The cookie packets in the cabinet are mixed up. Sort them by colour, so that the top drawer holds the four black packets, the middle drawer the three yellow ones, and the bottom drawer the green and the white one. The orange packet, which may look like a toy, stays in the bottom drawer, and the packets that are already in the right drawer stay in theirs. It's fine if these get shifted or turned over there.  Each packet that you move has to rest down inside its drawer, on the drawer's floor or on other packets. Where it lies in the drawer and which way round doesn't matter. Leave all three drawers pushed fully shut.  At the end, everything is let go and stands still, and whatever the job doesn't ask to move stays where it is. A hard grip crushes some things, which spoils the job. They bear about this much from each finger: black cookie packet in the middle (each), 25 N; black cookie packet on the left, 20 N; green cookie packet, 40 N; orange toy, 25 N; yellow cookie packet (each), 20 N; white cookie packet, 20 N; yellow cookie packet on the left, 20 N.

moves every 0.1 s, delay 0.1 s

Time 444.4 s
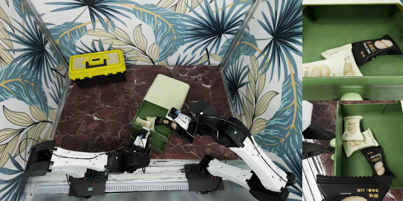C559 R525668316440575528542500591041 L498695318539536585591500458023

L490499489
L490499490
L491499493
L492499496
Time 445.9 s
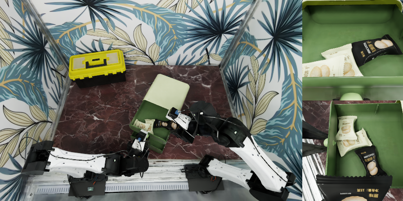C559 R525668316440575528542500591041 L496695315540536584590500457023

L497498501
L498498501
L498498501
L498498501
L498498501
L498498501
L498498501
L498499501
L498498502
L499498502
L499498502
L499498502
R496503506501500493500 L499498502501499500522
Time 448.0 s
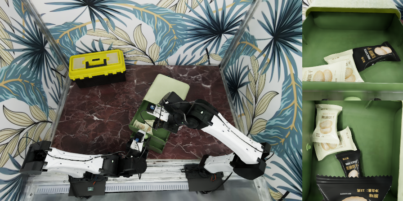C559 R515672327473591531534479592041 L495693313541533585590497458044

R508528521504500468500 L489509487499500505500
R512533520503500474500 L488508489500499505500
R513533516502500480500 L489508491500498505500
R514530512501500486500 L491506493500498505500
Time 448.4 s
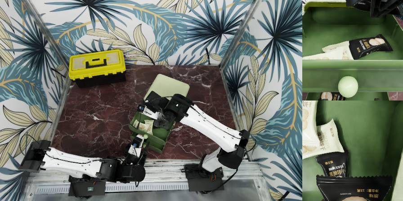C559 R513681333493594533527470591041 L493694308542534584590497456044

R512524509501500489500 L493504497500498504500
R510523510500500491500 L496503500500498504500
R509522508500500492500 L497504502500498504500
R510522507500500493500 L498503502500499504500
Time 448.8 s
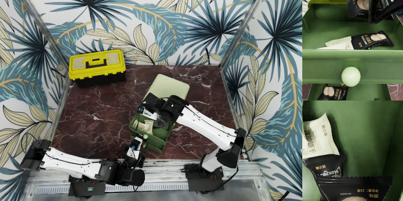C559 R514686336497594534525468591041 L492694307541534585591497458044

R509521506499500493500 L499503501500500504500
R509518504499501494500 L500503501500500505500
R509516504499501494500 L500503501500500505500
R509517502499501494500 L500503501500500504500
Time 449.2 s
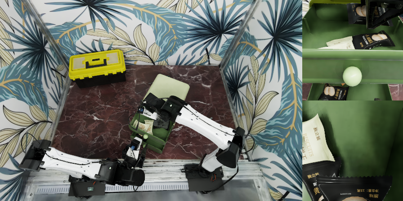C559 R514689337497594534525467591041 L491694307541534585591497458044

R510518502499501493500 L500503501500500504500
R510518502499501493500 L500503501500500504500
R510515501499501494500 L500504501500500504500
R511513501499501494500 L500503501500500504500
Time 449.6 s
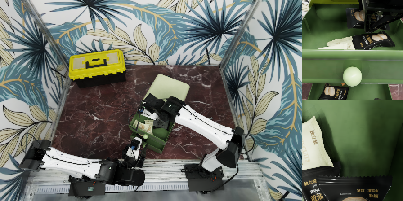C559 R514692338497594534525467591041 L491694307541534585591497458044

R511511500499501494500 L500504501500500504500
R511510499498501493500 L500504501500500504500
R511510498498501493500 L500504501500500504500
R511510498498501493500 L500503501500500504500
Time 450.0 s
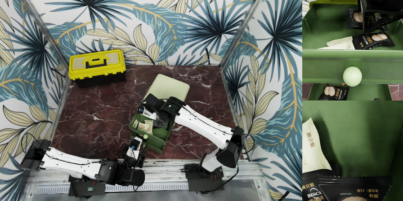C559 R514692339497594535525467591041 L491694307540534585591497458044

R511509498498501493500 L500504501500500504500
R511509498498501493500 L500503501500500504500
R511509498498501493500 L500503501500500504500
R511509498498501493500 L500503501500500504500
R511509498498501494500 L500503501500500504500
R511508498498500494500 L501503501500500504500
R510507498499500495500 L501503501500500503500
R508505498499500495500 L501503501500500503500
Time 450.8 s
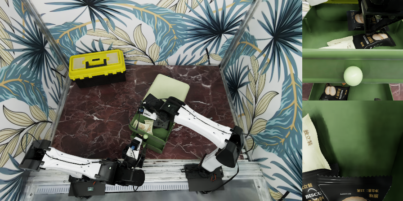C559 R515693339499594534524467591041 L491694307540534585591498458044

R508505497499500496500 L501503501500500503500
R507504497499500496500 L501503501500500503500
R507504497499500496500 L501503501500500503500
R507504498499500497500 L501503501500500503500
R506504498499500497500 L501503500500500503500
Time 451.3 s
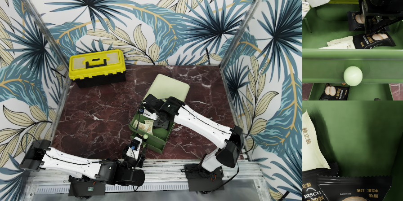C559 R515694339500594534524467591041 L491694307540534585591498458044

R506504497499500497500 L500502500
R506504497499501497500
R506504497499501497500
R506504497499500497500
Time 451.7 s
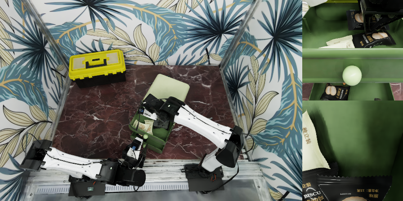C559 R515694339500594534524467591041 L492694307540535585591500458044

R506504497499500497500
R506504497499500497500
R506504497499501497510
R506504497499501497510
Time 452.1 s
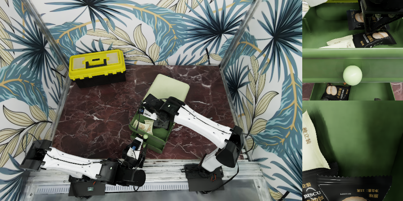C559 R515694339500594534524467591044 L491694307540535585591500458044

R506504497499500497506
R506504497499500497500
R506504497499500497500
R506504497499501497500
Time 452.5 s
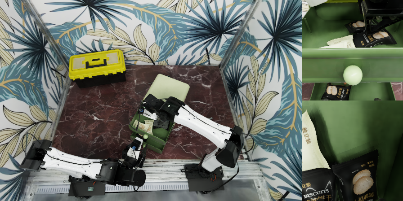C559 R515694339500594534524467591050 L491694307539535585591500458044

R506493493499501497500
R506482489499500497500
R501472486497501499500
R496468484495503501500
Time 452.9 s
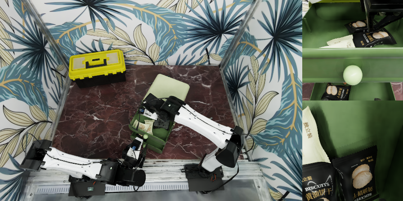C559 R515689338500594534523467591050 L491694307540535585591500458044

R486478482488505504500
R480490480481506507500
R475500480476507510500
R473503480474507512500
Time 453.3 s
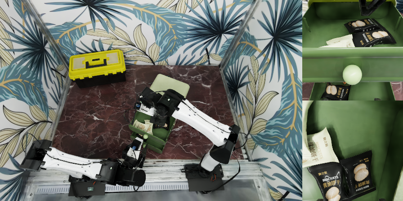C559 R507682336493597524528479593050 L491694307540535585590500457044

R473503481475508512500
R476501483478507512500
R479501483480506510500
R487500486485505507500
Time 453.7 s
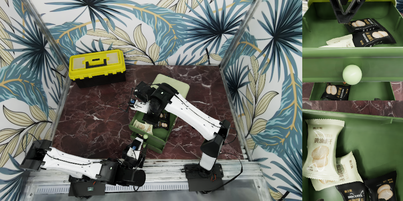C559 R500683333483598506535500594050 L491694307540535585590500457044

R488499488487504506500
R490499489488504505500
R490499490489504505500
R490500491489504505500
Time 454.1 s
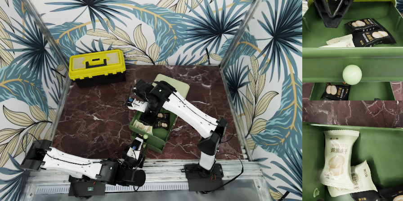C559 R496683331478597497537511592050 L491694307540535585590500457044

R490499491490504505500
R489499492490503505500
R490498493491503504500
R493499494493503503500
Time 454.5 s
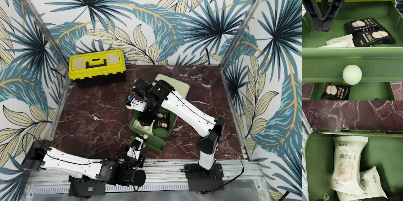C559 R493684330474596492538518591050 L491694307540535585590500457044

R497499495494502502500
R499499495495502501500
R500499495496502501500
R499499495496501500500
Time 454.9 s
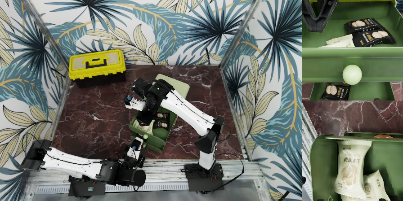C559 R493683330473596490539521590050 L491694307540535585590500457044

R499499495496501500500
R499499495497501500500
R500500495496501500500
R500500495496501500500
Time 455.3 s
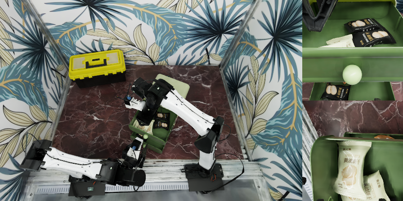C559 R492683330472596490539521590050 L491694307540535585590500457044

R500500495496501500500
R500500495497501500500
R500500495497501500500
R501500496497501500500
R501500496497501500500
R501500496497501500500
R501500496
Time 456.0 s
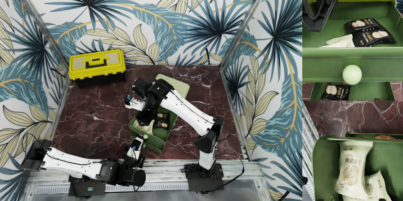C559 R492683330472595489539522590050 L491694307540535585590500457044

R501500496
R501500497
R501500498
hold
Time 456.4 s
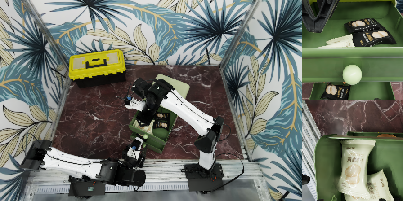C559 R492683329472595487539523589050 L491694307540535585590500457044

hold
hold
R498503500500501499500
R497505501499501498500
R496506501
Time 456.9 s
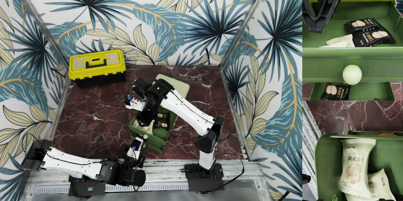C559 R492683329472595487540524588050 L491694307540535585590500457044

R495508502499500497500
R495507502499500497500
R496505502
R496506501500501498500
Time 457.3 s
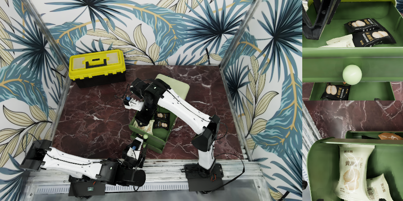C559 R491686330475596485542525587050 L491694307540535585590500457044

R496506500499501497500
R496506501
R495508500
R496508498500499498500
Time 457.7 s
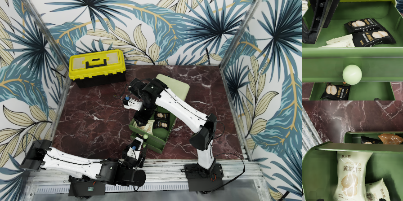C559 R490688330476596484544525586050 L491694307540535585590500457044

R497506497
R496508496
R496511496500499498500
R496511496
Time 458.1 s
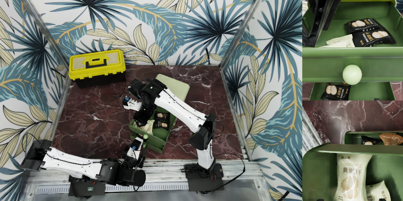C559 R490689330477596483544525586050 L491694307540535585590500457044

R496510496
R495512496501499498500
R496511496
R496510497
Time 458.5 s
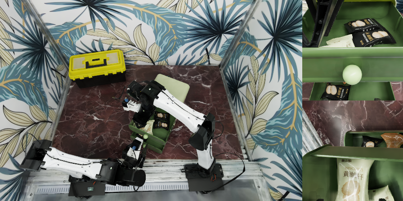C559 R489691329478596483544526586050 L491694307540535585590500457044

R496511497501499498500
R497509497
R497510497
R497512497
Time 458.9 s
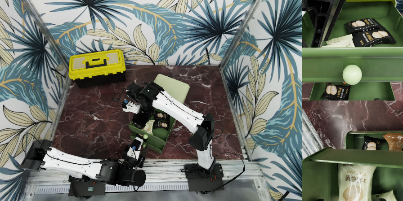C559 R488693328478596482545526586050 L491694307540535585590500457044

R497511497
R497510498501498499500
R497510499
R498509499
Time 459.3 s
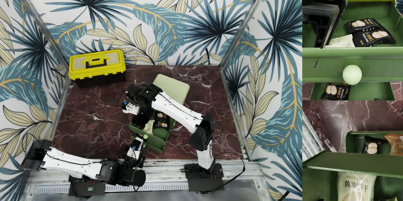C559 R488695328479596482545526585050 L491694307540535585590500457044

R498511499
R497511499
R497510499
R498509501505498498500
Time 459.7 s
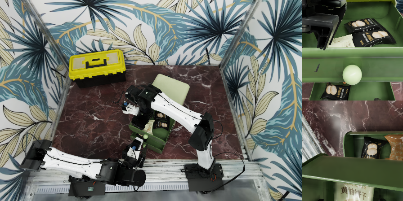C559 R488698328480596481545526585050 L491694307540535585590500457044

R499509502507498497500
R502510504510498494500
R503508506513499493500
R503506506511499494500
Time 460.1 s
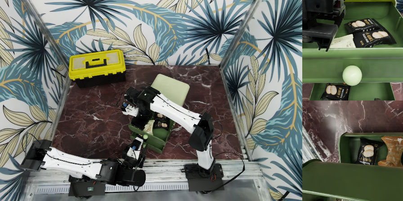C559 R488700329483598487545519587050 L491694307540535585590500457044

R505505507512499494500
R506505508513499494500
R505504507512499495500
R505502506509500496500
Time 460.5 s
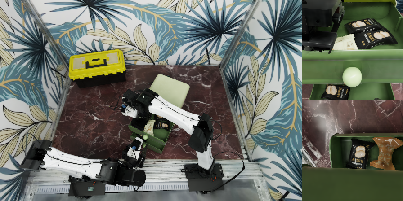C559 R488701330487599494545511589050 L491694307540535585590500457044

R504501505507500497500
R504500504506500498500
R504500504505500498500
R504501503505500498500
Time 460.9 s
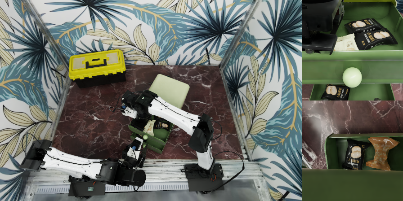C559 R488701331488599497545508589050 L491694307540535585590500457044

R503501502505500498500
R503500502505500498500
R504501502504500498500
R503500501504499498500
